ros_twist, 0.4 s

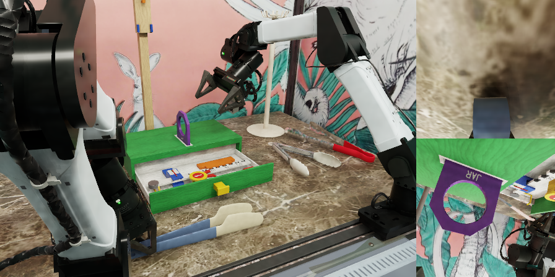R 422 -44 181, -11 79 -60, -93 -29 -22, 93. L 123 213 17, -4 -34 -94, 100 -1 -4, 19. Camera -320 291 410, 84 -37 -38, -40 -91 0

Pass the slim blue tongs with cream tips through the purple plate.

right_twist: {linear: {x: 0.000, y: 0.000, z: 0.000}, angular: {x: 0.00, y: 0.00, z: 0.00}}
right_gripper: {position: 0.093}
left_twist: {linear: {x: -0.001, y: 0.000, z: 0.032}, angular: {x: 0.00, y: 0.00, z: 0.00}}
left_gripper: {position: 0.000}
